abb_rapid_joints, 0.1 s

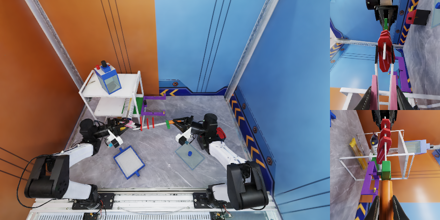R joints 8 77 38 33 -59 -91, 324 -115 248, 40 92 -7, 10 3 99, 18. L joints -2 84 33 56 70 80, 317 135 243, 32 -95 2, -7 -5 -100, 32. Camera -125 -63 879, 64 0 -76, -1 -100 -1
T_ROB_R: MoveAbsJ [8.1,77.2,37.6,32.9,-59.0,-90.5], vmax, fine, tool0;
T_ROB_R: g_MoveTo 17.6;
T_ROB_L: MoveAbsJ [-2.0,83.5,33.0,55.6,70.0,80.0], vmax, fine, tool0;
T_ROB_L: g_MoveTo 31.6;

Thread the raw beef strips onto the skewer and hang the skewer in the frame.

T_ROB_R: MoveAbsJ [8.1,77.2,37.5,33.2,-58.9,-90.5], vmax, fine, tool0;
T_ROB_R: g_MoveTo 0.0;
T_ROB_L: MoveAbsJ [-2.0,83.5,33.0,55.6,69.9,80.0], vmax, fine, tool0;
T_ROB_L: g_MoveTo 22.4;
